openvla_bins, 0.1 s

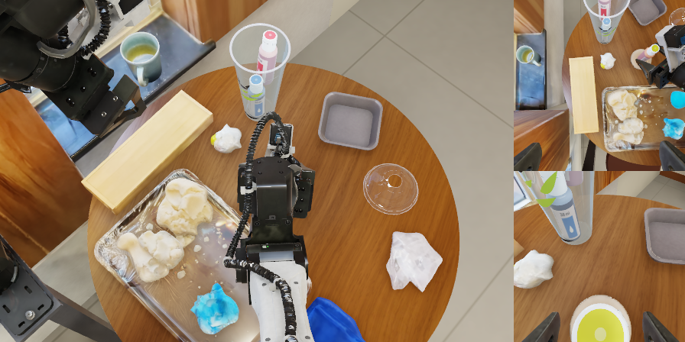R 33 -5 865, 9 -51 86, 99 9 -5, 67. L -171 -103 627, 33 5 94, 70 65 -28, 94. Camera 851, 0 -41 -91

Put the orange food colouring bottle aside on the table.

128 128 128 128 128 128 180 128 128 128 128 128 128 255
